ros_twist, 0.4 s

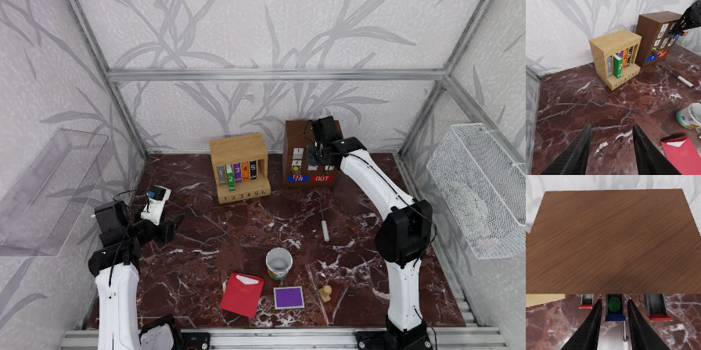R 534 -134 207, 66 0 -75, -1 -100 -1, 35. L 290 308 230, 78 -38 -50, -43 -90 1, 52. Camera -119 59 889, 64 0 -77, -1 -100 0

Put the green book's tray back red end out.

right_twist: {linear: {x: -0.051, y: -0.008, z: 0.053}, angular: {x: 0.00, y: -0.01, z: 0.02}}
right_gripper: {position: 0.036}
left_twist: {linear: {x: 0.050, y: -0.130, z: -0.005}, angular: {x: -0.04, y: -0.11, z: 0.15}}
left_gripper: {position: 0.052}
